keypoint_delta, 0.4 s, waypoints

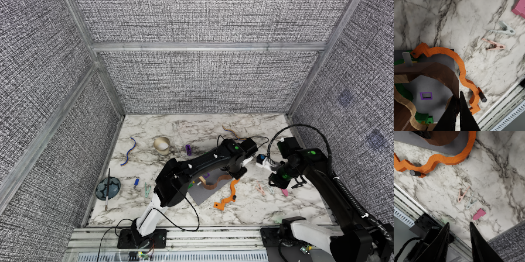R 328 724 321, -12 99 11, 64 -1 77, 33. L 175 765 376, 20 97 11, 59 -3 -80, 4. Camera 880, 0 77 64, 100 0 0

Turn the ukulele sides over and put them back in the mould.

R500500500497500497503500503 L496511497484503499489502491
